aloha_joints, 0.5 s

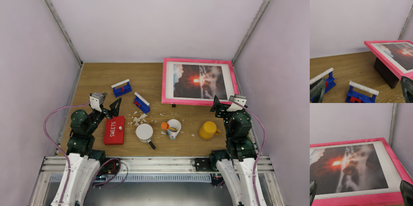R joints 6 23 37 -24 12 7, 236 -314 294, 98 -10 -17, -12 -99 -8, 87. L joints -7 25 31 -8 21 -10, 240 212 301, 88 -47 -4, -46 -87 19, 77. Camera -173 16 950, 51 0 -86, 0 -100 0
[-0.122, 0.434, 0.537, -0.140, 0.364, -0.178, 0.86, 0.105, 0.394, 0.644, -0.423, 0.206, 0.122, 0.97]

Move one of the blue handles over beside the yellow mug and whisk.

[0.018, 1.088, 0.257, 0.747, 0.861, 0.100, 0.26, 0.968, 0.872, 1.040, -0.724, 0.767, 0.394, 0.73]
